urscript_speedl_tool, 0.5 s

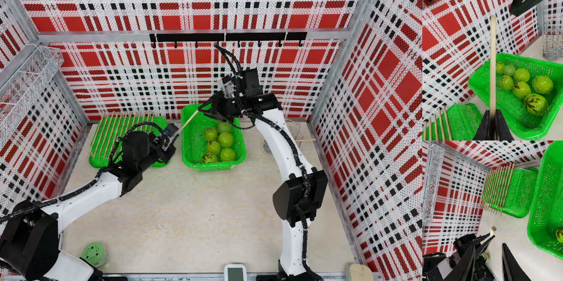R -27 554 589, -81 46 36, 55 80 23, 30. L -133 637 548, 50 24 83, 73 40 -56, 6. Camera 903, -1 77 64, 100 1 0

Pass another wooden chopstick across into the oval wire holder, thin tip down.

speedl(in_tool([-0.001, 0.001, 0.042, 0.00, 0.01, -0.01]), a=5) # right
rq_move(174) # right
speedl(in_tool([0.000, 0.000, 0.000, 0.00, 0.00, 0.00]), a=5) # left
rq_move(255) # left
